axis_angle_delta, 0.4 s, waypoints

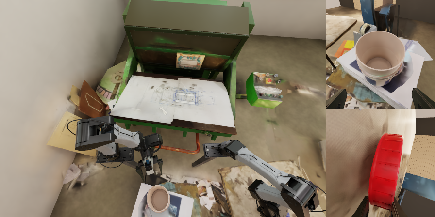R -383 -552 48, -76 -41 -50, -43 -26 87, 28. L -124 94 218, -92 -24 -32, -26 96 3, 92. Camera -149 30 1021, 46 -1 -89, -4 -100 -1

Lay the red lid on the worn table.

right position: 0.1 -0.4 -0.7; rotation: 0.72 -0.64 0.28 1.0; gripper: 1.2
left position: 0.0 -0.1 0.0; rotation: -0.61 0.64 -0.47 0.4; gripper: 9.2
